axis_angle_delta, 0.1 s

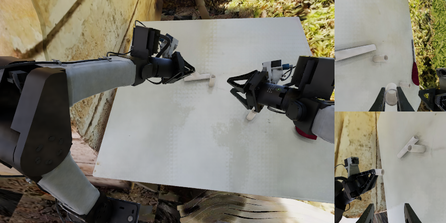R 394 -104 144, 52 75 -42, -10 -43 -90, 44. L 455 31 131, 47 -72 -51, -10 -62 78, 17. Camera 58 3 553, 47 16 -87, 18 -98 -8

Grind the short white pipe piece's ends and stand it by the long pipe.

right position: -0.2 -2.7 0.9; rotation: -0.88 -0.46 0.13 14.7; gripper: 4.4
left position: 1.5 0.4 -1.7; rotation: 0.90 -0.37 -0.23 15.2; gripper: 1.0
